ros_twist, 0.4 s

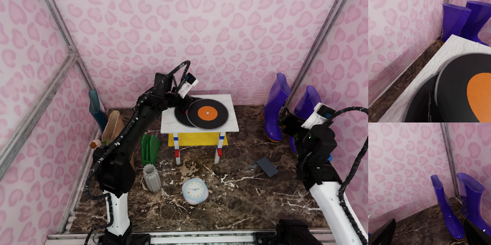R 346 -352 357, 97 -23 -7, -24 -91 -33, 93. L 485 23 314, 51 -71 -49, -82 -57 -2, 0. Camera -119 55 892, 64 1 -77, -1 -100 -2

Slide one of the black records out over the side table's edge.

right_twist: {linear: {x: 0.000, y: 0.000, z: 0.000}, angular: {x: 0.00, y: 0.00, z: 0.00}}
right_gripper: {position: 0.093}
left_twist: {linear: {x: -0.049, y: -0.042, z: -0.001}, angular: {x: 0.01, y: 0.01, z: -0.01}}
left_gripper: {position: 0.000}
